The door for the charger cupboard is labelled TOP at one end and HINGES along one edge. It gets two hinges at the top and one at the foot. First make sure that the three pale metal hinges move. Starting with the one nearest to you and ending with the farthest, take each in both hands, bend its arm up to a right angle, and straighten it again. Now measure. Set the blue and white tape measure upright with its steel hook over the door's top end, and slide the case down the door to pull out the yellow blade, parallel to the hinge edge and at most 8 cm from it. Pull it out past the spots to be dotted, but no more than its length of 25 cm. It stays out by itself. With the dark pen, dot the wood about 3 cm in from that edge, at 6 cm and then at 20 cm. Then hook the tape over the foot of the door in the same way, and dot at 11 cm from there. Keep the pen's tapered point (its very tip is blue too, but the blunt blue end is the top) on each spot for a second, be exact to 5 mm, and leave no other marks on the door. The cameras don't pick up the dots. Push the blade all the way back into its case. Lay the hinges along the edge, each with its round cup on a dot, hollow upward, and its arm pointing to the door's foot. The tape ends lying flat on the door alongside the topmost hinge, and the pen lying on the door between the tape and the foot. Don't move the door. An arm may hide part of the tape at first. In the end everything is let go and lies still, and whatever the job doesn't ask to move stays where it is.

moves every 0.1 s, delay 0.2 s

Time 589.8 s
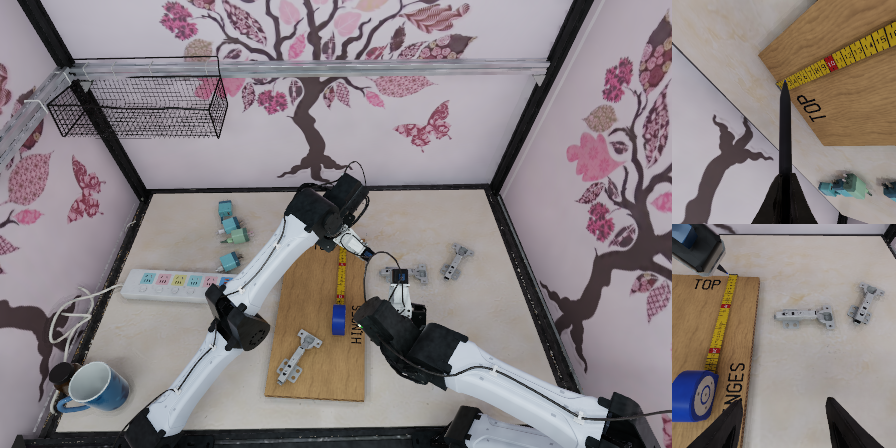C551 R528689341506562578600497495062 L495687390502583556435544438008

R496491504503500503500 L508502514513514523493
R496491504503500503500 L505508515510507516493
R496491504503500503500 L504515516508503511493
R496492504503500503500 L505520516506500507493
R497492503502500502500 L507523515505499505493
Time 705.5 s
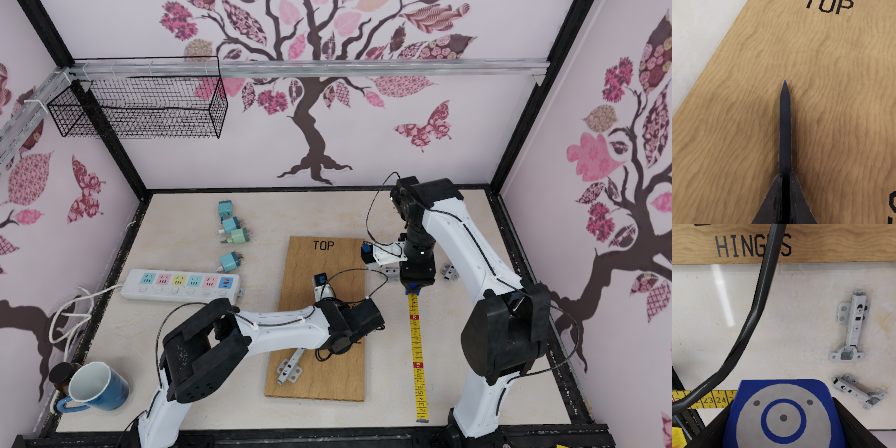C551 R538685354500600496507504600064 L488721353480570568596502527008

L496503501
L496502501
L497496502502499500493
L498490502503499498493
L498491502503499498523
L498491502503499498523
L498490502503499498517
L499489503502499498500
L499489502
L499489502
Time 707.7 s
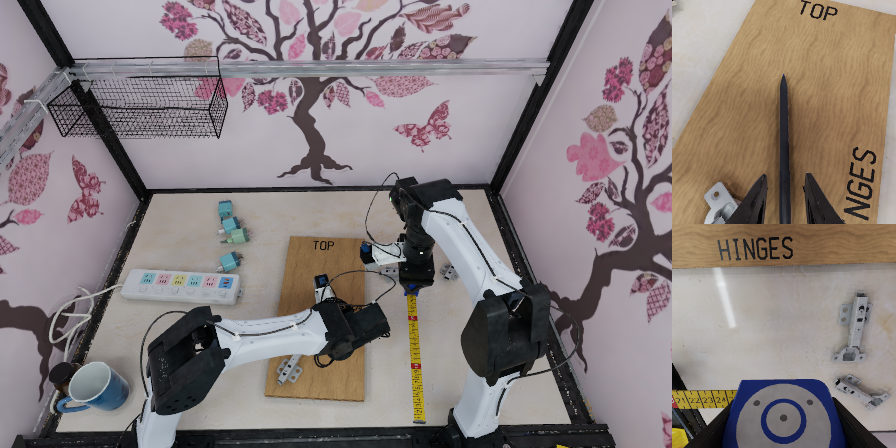C551 R537686354499600495512505599064 L486711350485576563596497526030

R478501506497541511490 L495441560511535474500
R476501507496544511490 L497431556519539476500
R474501508494545512490 L494422548529539482487
R473501508493545512490 L491412544536538485487
R473501508491545512490 L485406535542536490482
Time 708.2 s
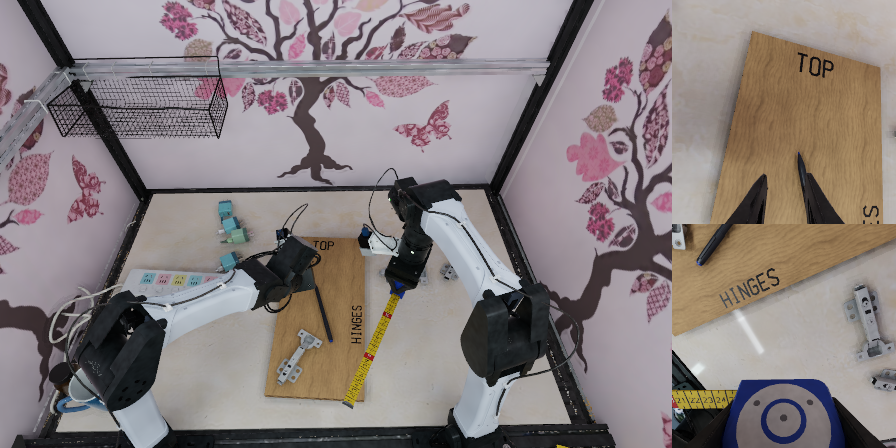C551 R531685353487599494553513584064 L473701373521575563596473500024

R473502508489546512490 L481400529547534494489
R473501508487545512490 L477399519551531499490
R473501509486545512490 L475398510554528503500
R472500509484544512490 L475400500555526507500
R472501510483544512490 L474400493556523510500
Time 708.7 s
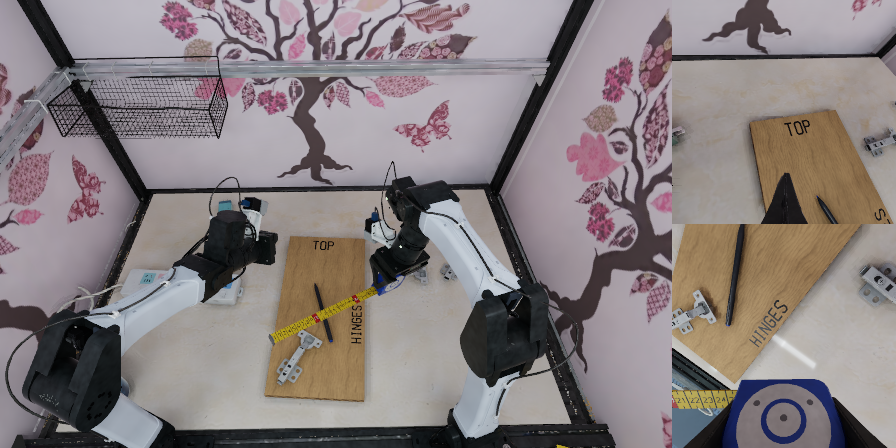C551 R523684353472596493585528544064 L458682385546547576589477460000

R472501510481543512490 L474404485556520513500
R472501510480542512490 L474408478556518516500
R475501510482536510490 L476414472555516518500
R477502510483531509490 L478419467554514520500
R482503511488522507490 L485431468547512518500
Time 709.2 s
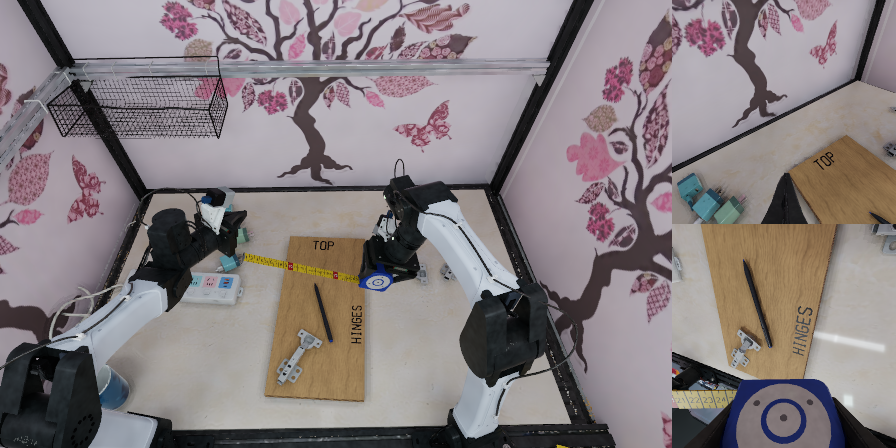C551 R517683353459591492591541497064 L444664385555518581581510442000

R486505511491515506490 L492442470540510516500
R489505511495509505490 L501455477530508512500
R491505511498506504490 L507465483522507508500
R492506511499504503490 L514472489517505505500
R493506511500503503490 L519478493513504503500
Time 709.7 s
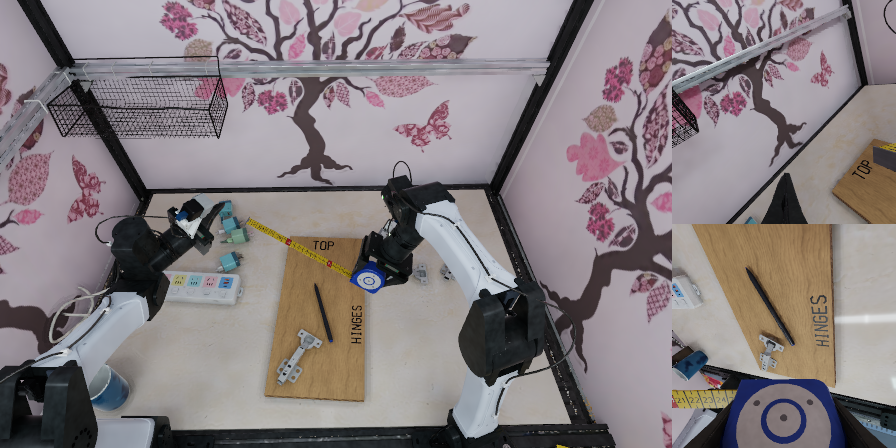C551 R513682353453588490586543472064 L438652381562499579571544445000

R493505510500502503490 L521483497511503502500
R493505510500501503490 L521486500509502501500
R493505510501501503490 L513484501509500500500
R493505510501501503490 L507480500510500500500
R493505510501501503490 L502475498511500500500
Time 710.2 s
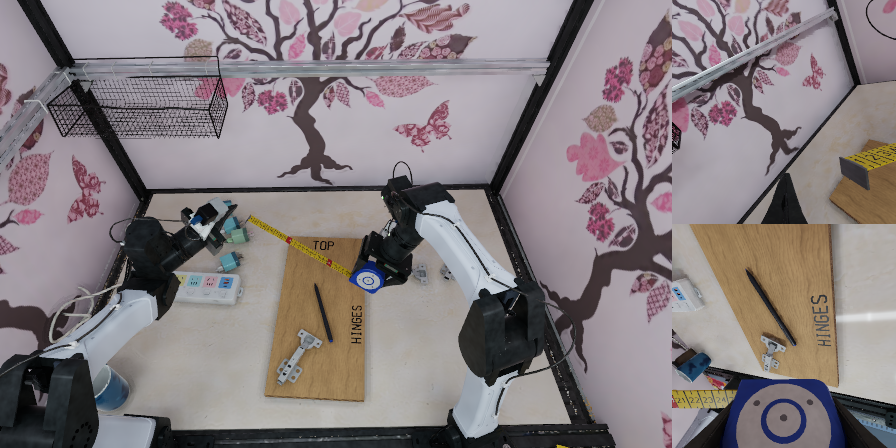C551 R513682353453588490585543470064 L444654381565499576567547443000

R493504510501501503490 L501473496511500500500
R493504510501501503490 L502471494511501500500
R494504509 L502471494511501499500
R495504508 L502471494511501499500
R495504507 L502471494511502499500
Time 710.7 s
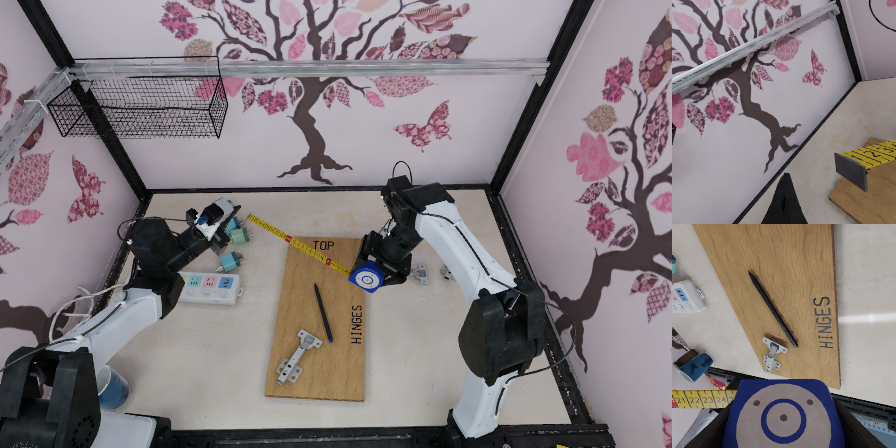C551 R512682354452587491585544470064 L445656382564500577568547444000

R496505507 L503471493511502499500
R496505507 L503471493511502499500
R496505507 L503471493511502499500
R496505507 L503472493511502499500
R496505507 L503472493511502499500
R496504506 L503472493510502500500
R498502505 L503473493510502500500
R499500503 L503473493510502499500
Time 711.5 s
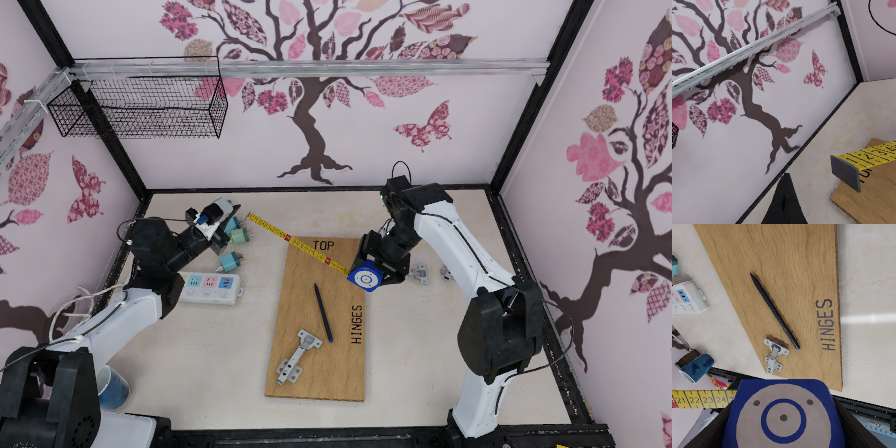C551 R512683355451587491584545470064 L445656382564499577568548444000

R499499502 L503473493510502499500
R500498501 L503473493510502499500
R500499501 L503473493510502499500
L503473493510502499500
L502475494509502500500
L501478494508501500500
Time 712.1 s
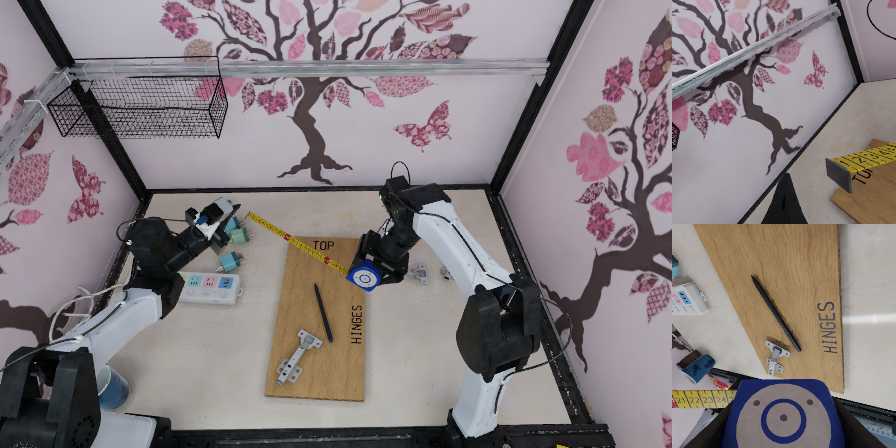C551 R511684355451586491584545469064 L445655382564498577568549445000

L501481495506501500500
L501482495505501500500
L501483495505501500500
L501483495505501500500
L501483495505501500500
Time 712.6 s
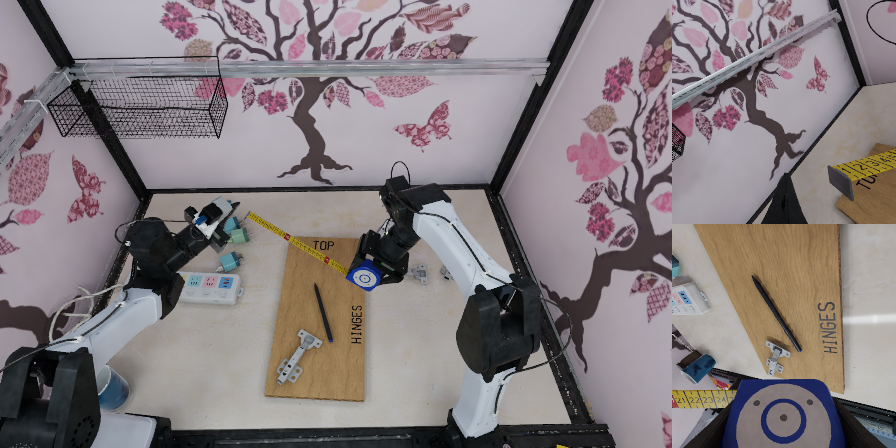C551 R511684355450586491584545469064 L445653382564496577568550446000

L501484495505501500500
L501484495505501500500
L501485496504501500500
L501488497503501500500
L501489498503501500500
L501490498
L501490498
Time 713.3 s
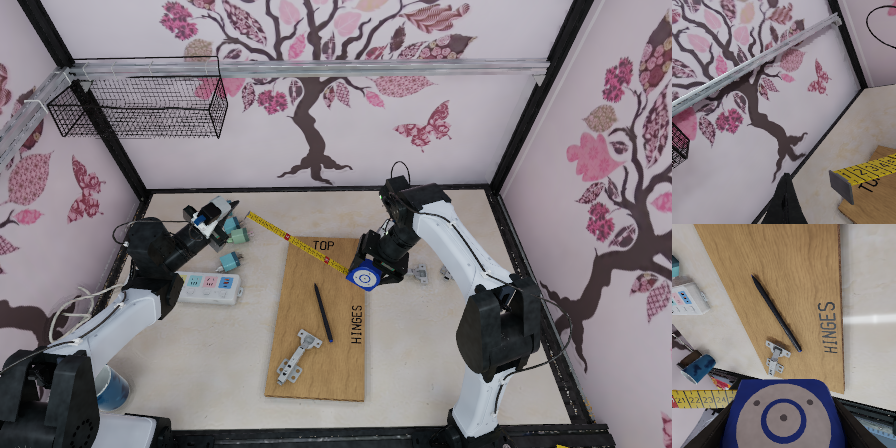C551 R511684355450586491584545469064 L445651382564494577568551447000

L500490495503500499500
L499489493503500498500
L504493492503500498500
L510500491
L520512489
L526521489
L531524487
L532524488500497500500
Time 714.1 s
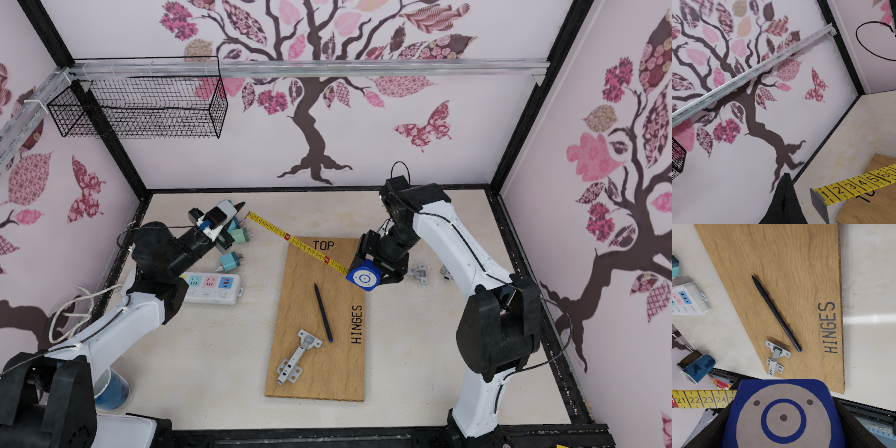C551 R511684355450586491584545469064 L452652378566491574567552446000

L535527487500497500500
L535530489500496501500
L535535491499496501500
L535536491499496501500
L534536491498496501500
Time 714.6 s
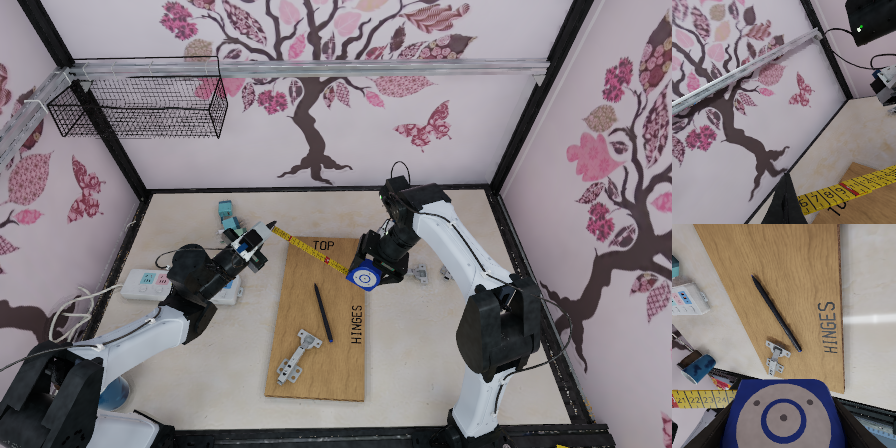C551 R511684355450586491584545469064 L469659371566490574567552447000

L534536490498496501500
L534536489498496501500
L535537489498496502500
L535538489498496502500
L535537489498496502500
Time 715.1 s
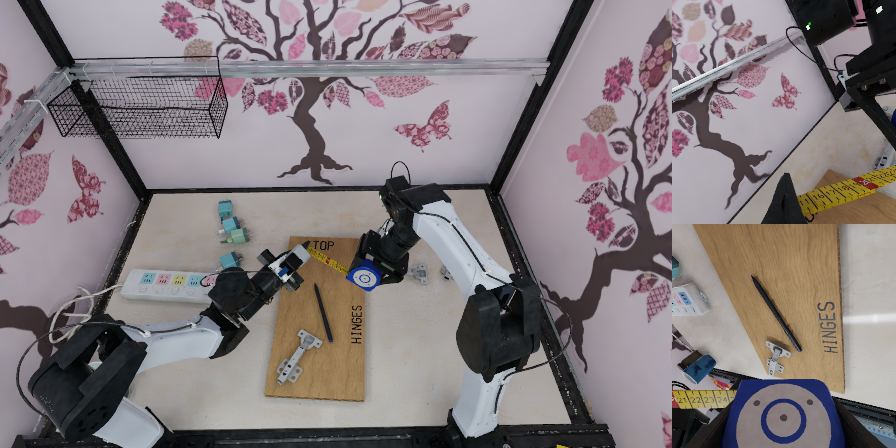C551 R511684355451586491584545469064 L486669365566489574567552448000

L533534491499497502500
R499499501 L532527492500497502500
R499499501 L525520495
R499498501 L520517496
R499498501 L512513498
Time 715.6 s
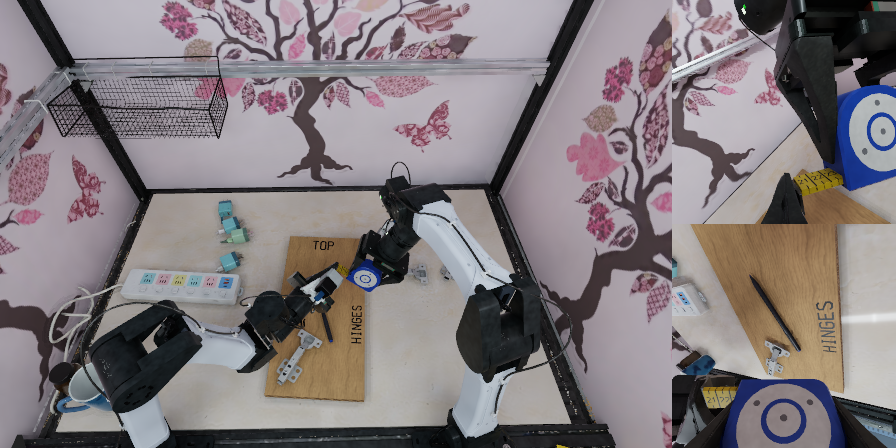C551 R511684355451587491584544469064 L500680360565491576568553449000

R499499501 L508511500
R499499501 L506510500
R499499501 L506510500
R499499501 L505510499
R499499501 L505510499498502502500
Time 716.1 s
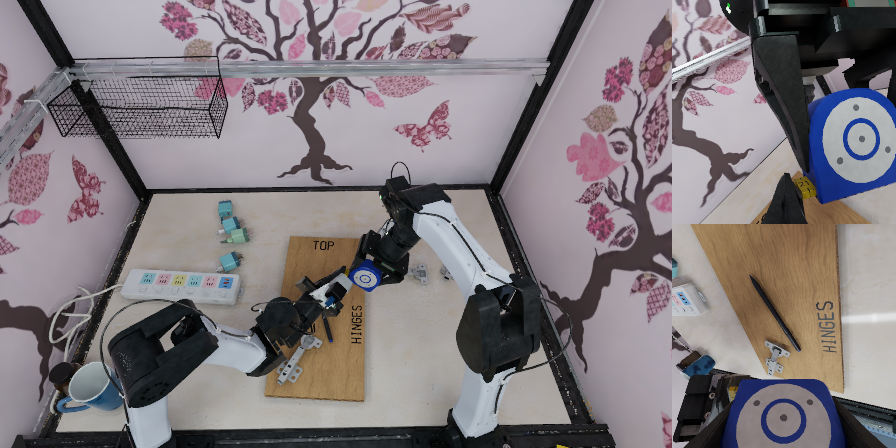C551 R511684355451587491584544469064 L501681359563489577569553451000

R499499501 L505509499498502502500
R499499501 L504509499498501502500
L504509499498501502500
R499499501 L504509499498501502500
L504509499499502502500
L504509499499502502500
L504509499498502502500
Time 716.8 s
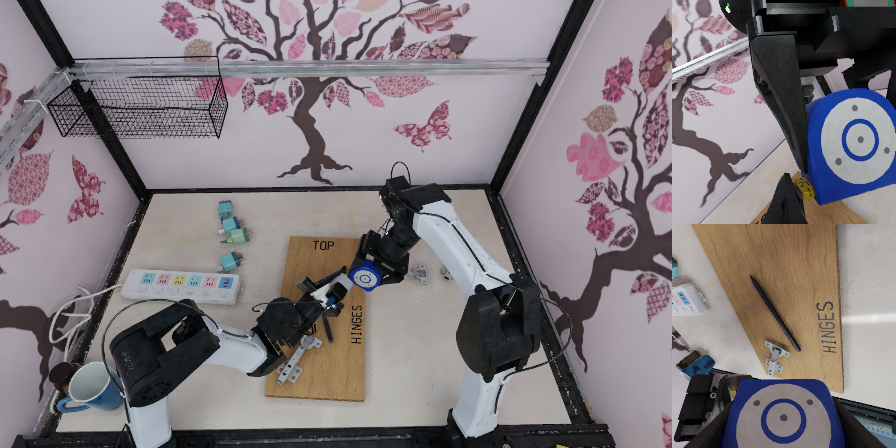C551 R511684355451587491584544469064 L502682359563489577570553451000

L504509499498502503500
L504509499498502503500
L504509499498502503500
L504509499498502503500
L504510499498502503500
L504509499498502503500
L504509499498502503500
L504510499498502503500
L504510499498502503500
L504510499498502503500
L504510499498502503500
L504510499498502503500
L504510499498502503500
L503509499498502503500
L502507499
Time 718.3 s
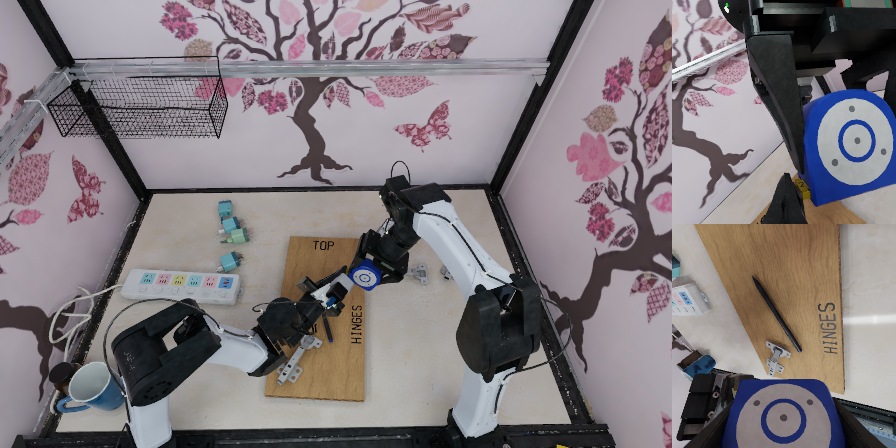C551 R511684356450586491584545469064 L502682360563489577569553451000

L501504499
L501504499
L496502498
L491501497
L476496495
L461491493
R499500501501499500490 L461487493
R500503502501498500490 L467478498502499497500
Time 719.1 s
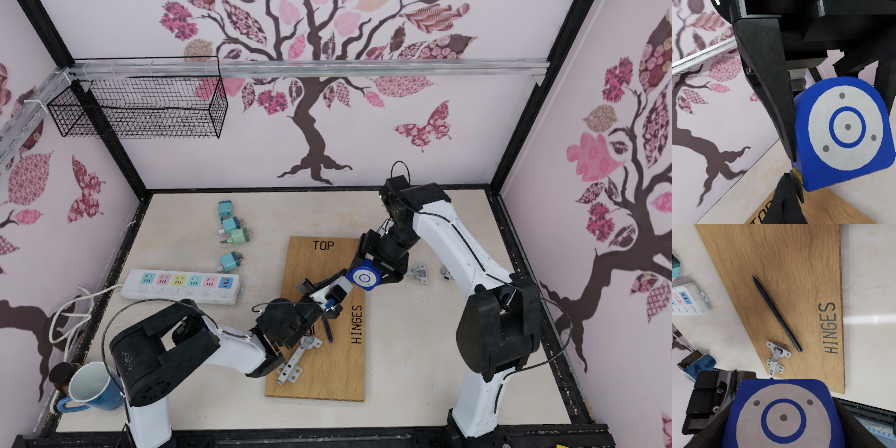C551 R511683356450586491584546470064 L500684358565493576566554448000

R496509510506492502490 L468477503503498495500
R490514519512486505490 L463480506502498496500
R483521529519479508490 L444478509502497495500
R479525536525475510490 L431472508503498494500
R477526539530472511490 L421472500503499494500
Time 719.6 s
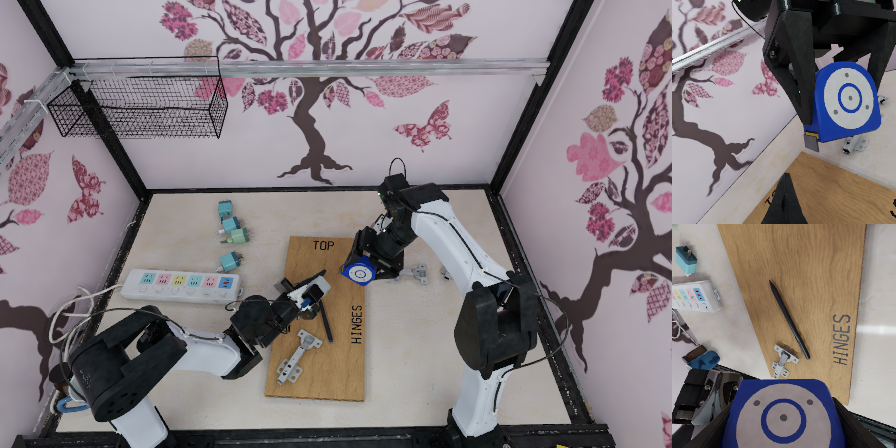C551 R507685361444583494582554482064 L486682359566496575564555447000

R476527539533470512490 L420475492503500495500
R477527536535469512490 L424483479502502496500
R477527534536469512490 L428491471501503497500
R478525532537470511490 L442499466500504498500
R478524530538471511490 L454503465500505498500
